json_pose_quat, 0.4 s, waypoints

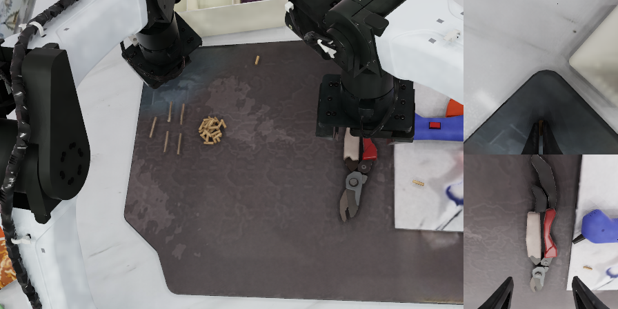R 314 -18 75, 1 1 -100, -8 -100 -1, 64. L 457 278 17, 19 19 -96, 71 -71 0, 5. Camera 10 11 719, 39 20 -90, 7 -98 -18
{"right": {"position": [0.314, -0.018, 0.075], "rotation": [0.007, -0.999, 0.038, -0.003], "gripper": 0.064}, "left": {"position": [0.457, 0.278, 0.017], "rotation": [0.053, -0.915, -0.379, -0.124], "gripper": 0.005}}

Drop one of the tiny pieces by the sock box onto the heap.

{"right": {"gripper": 0.065}, "left": {"position": [0.455, 0.275, 0.042], "rotation": [0.053, -0.915, -0.380, -0.124], "gripper": 0.000}}
